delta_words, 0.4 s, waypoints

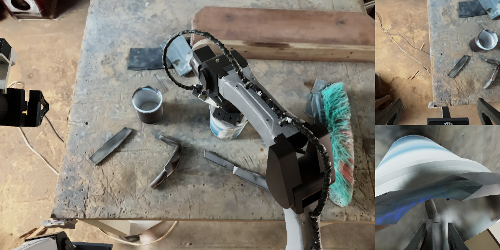R 142 757 368, 40 91 12, 43 -30 85, 29. L -325 552 283, 3 89 46, 100 0 -7, 93. Camera 864, 0 92 40, 100 0 0

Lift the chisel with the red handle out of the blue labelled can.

R left 1 down 3 near 1 tipaway 0 close 1
